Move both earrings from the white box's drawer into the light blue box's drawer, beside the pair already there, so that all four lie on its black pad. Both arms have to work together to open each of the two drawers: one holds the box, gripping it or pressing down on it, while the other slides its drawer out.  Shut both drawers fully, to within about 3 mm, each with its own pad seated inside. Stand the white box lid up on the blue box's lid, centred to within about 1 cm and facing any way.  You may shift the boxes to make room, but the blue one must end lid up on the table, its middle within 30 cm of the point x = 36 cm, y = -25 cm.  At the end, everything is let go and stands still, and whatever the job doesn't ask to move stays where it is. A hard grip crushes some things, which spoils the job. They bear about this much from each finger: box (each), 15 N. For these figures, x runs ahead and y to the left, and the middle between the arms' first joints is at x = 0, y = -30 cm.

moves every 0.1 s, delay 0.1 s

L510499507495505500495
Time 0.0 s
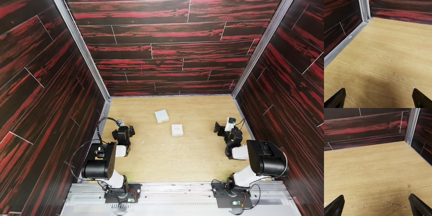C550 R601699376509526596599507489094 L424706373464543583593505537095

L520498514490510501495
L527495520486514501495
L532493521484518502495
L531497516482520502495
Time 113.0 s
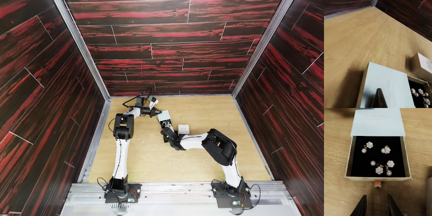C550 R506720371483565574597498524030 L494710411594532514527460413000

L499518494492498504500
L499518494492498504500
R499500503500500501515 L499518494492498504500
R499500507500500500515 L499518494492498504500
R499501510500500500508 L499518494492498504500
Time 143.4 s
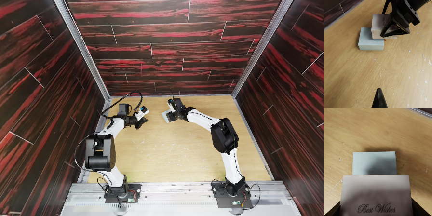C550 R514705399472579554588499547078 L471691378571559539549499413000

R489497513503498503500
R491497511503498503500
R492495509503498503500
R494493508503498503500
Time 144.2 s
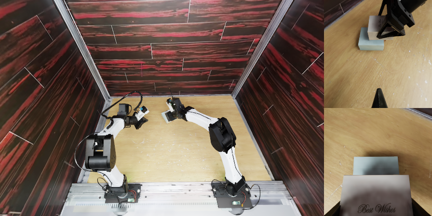C550 R512705401470578555587499549078 L471691378571559539549499413000

R497496505
R499499503
hold
hold
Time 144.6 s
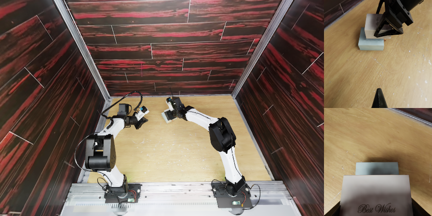C550 R511704403468576556587500549078 L471691378571559539549499413000

hold
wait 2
R497502506
R494504511
R494506512
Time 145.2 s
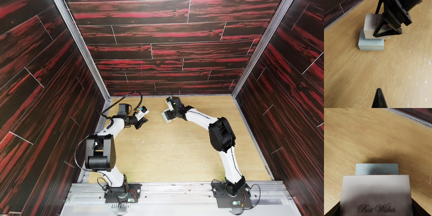C550 R509704405468575557587500549078 L471691378571559539549499413000

R497511507
R499513503497500498500
R500512502497500498500
R500510501
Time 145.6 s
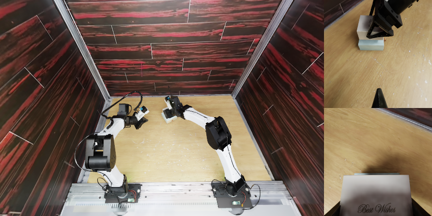C550 R508706408468575558587500549078 L471691378571559539549499413000

R502511498
R503512497
R503514497
R502512497
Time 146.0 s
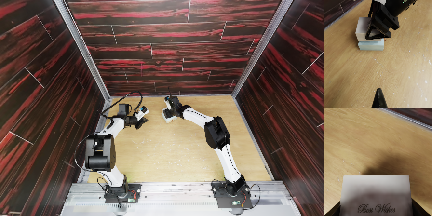C550 R507708409468575557587500549078 L471691378571559539549499413000

R502511497
R502508497
R502506497
R502505497
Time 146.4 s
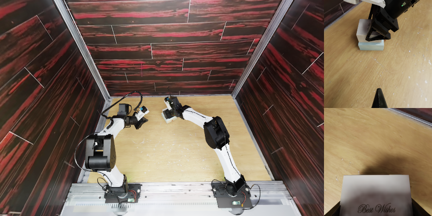C550 R508710409468576557587500549078 L471691378571559539549499413000

R502505497
R502505497
R502505497
R502505497
R502504497
R501502499
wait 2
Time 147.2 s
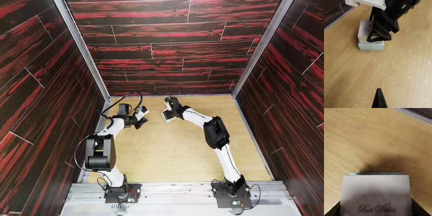C550 R508711408469577556587500549078 L471691378571559539549499413000

R500501499
R500503499
R500503500
R501503499
R501503499
R501503499
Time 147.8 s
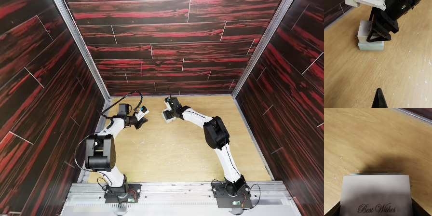C550 R508711408468576556587500549078 L471691378571559539549499413000

R501502498
R501502498
R501503498
R501503499
R501502498
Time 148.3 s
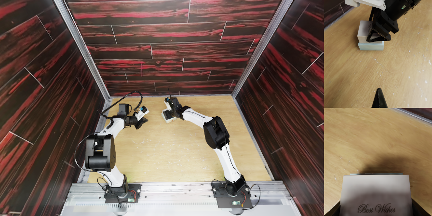C550 R508711408468576557587500549078 L471690378571559539549499413000

R501502498
R501502498
R501502498
R501502498
R501502498499500499516
R501502498499500499516
R500501499500500500509
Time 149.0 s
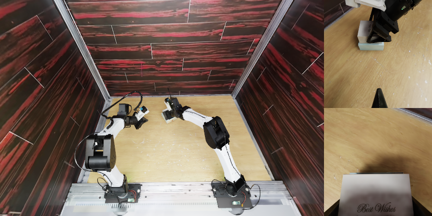C550 R508712408469577556587500549093 L471690378571559539549499413000

R499498501
R499497502
R498495503
R498495503
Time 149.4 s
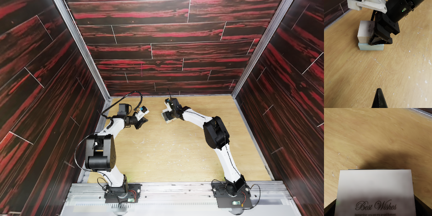C550 R509713407469578555587500549093 L471690378571559539549499413000

R498495503
R498487503
R498480503
R498469502
R498458502
R501446500
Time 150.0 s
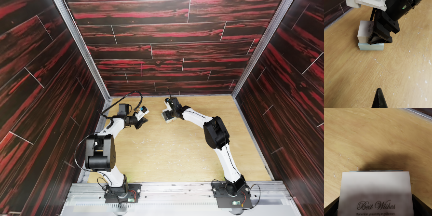C550 R508709408469577555587500549093 L471690378571559539549499413000

R505438496
R516442486
R525448479
R529458476
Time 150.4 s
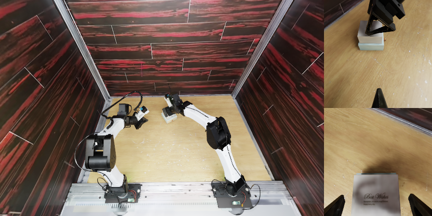C550 R510697406469577556587500549093 L471690378571559539549499413000

R525470480
R519481483
R516489484
R514490485
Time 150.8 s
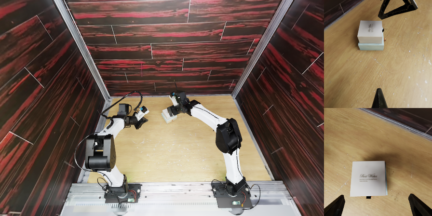C550 R518692400470578555588500548093 L471690378571559539549499413000

R511484490
R508479493504499502500
R506478495504499502500
R506479494504499502500
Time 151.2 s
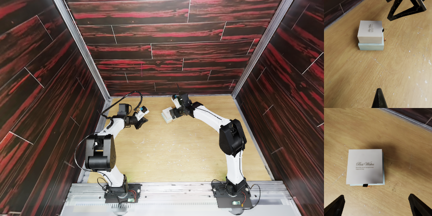C550 R521693397471579554588500548093 L471690378571559539549499413000

R507481495503499502500
R507483494503499502500
R505483496503499502500
R502484498503499502500
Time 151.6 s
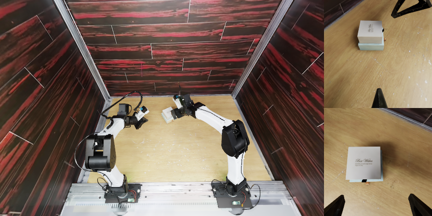C550 R523692396470579554588500548093 L471690378571559539549499413000

R500483499504499502500
R500484499504499502500
R500484499503499502500
R500484499503499502500
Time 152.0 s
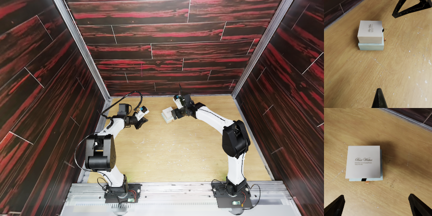C550 R523692396470579554587500549093 L471690378571559539549499413000

R500484500503499502500
R500489500
R500496500
hold
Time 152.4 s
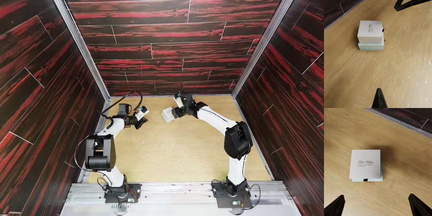C550 R523687396468576556587500549093 L471690378571559539549499413000

R500503500
R500503500
R501503500
R500503500
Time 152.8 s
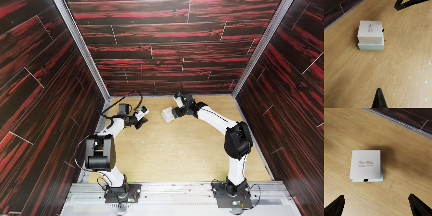C550 R523687396468576556587500549093 L471690378571559539549499413000

R500503500
R500503500
R500503500
R500503500
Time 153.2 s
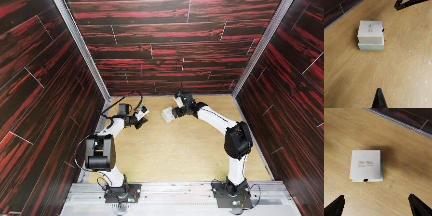C550 R523687396468576556587500549093 L471690378571559539549499413000

R500503500
R500503500
R500502500
hold
